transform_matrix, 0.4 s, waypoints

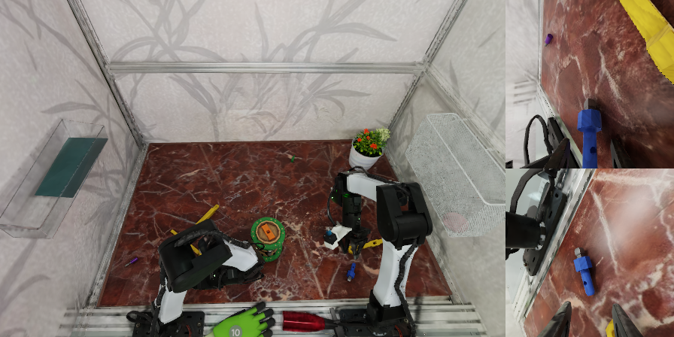R 194 -265 49, -69 -2 -72, 61 51 -60, 38. L 121 251 26, 6 82 -57, 22 -57 -79, 37. Camera -124 66 885, 63 -1 -78, -1 -100 1
right matrix: -0.384 0.612 -0.691 0.194 0.858 0.514 -0.022 -0.265 0.341 -0.601 -0.722 0.049; gripper: 0.038
left matrix: 0.974 0.218 0.064 0.121 0.075 -0.573 0.816 0.251 0.214 -0.790 -0.574 0.026; gripper: 0.037

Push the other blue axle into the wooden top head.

right matrix: -0.349 0.570 -0.743 0.181 0.869 0.494 -0.030 -0.267 0.350 -0.656 -0.668 0.062
left matrix: 0.975 0.216 0.057 0.122 0.079 -0.573 0.815 0.252 0.209 -0.790 -0.576 0.029; gripper: 0.000
